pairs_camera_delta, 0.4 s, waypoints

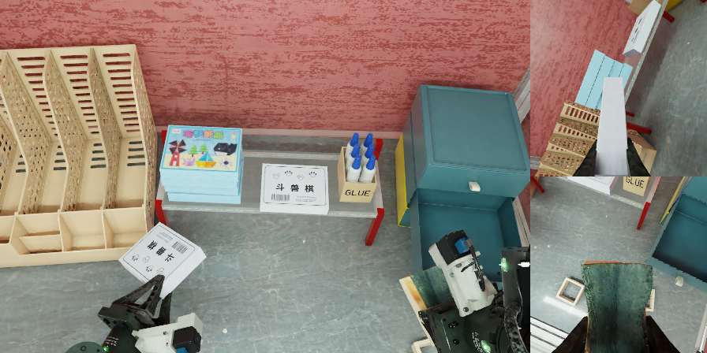R 234 180 668, -22 5 97, 93 -29 23, 47. L -162 172 785, 38 -69 61, 35 72 60, 23. Camera 925, 2 -58 -82

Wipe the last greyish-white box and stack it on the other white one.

R: position x=-110 y=-37 z=+32 rotation rx=+0.1 ry=+2.5 rz=+0.4 grip=-5 | L: position x=+94 y=-1 z=+6 rotation rx=+18.2 ry=-1.5 rz=+28.3 grip=-23
